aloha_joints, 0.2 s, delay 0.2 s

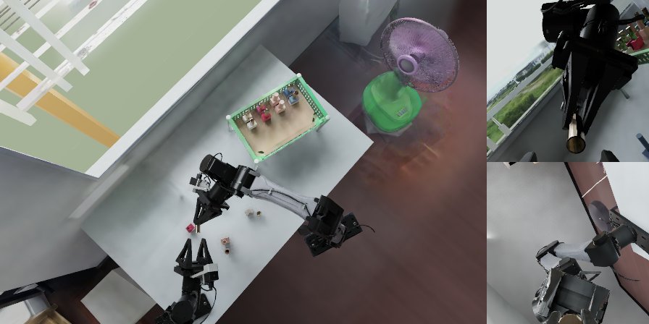R joints 37 111 96 -39 -68 65, 262 88 239, -39 87 -29, -32 -42 -85, 16. L joints -60 28 12 23 -27 41, 203 123 249, 84 -54 9, -38 -69 -62, 46. Camera 194 -35 1322, 15 -8 -99, -46 -89 0
[-1.050, 0.495, 0.211, 0.394, -0.467, 0.712, 0.50, 0.650, 1.939, 1.674, -0.679, -1.194, 1.127, 0.17]

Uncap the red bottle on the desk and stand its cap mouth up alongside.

[-1.016, 0.636, 0.276, 0.396, -0.464, 0.724, 0.41, 0.650, 1.939, 1.677, -0.679, -1.194, 1.127, 0.00]
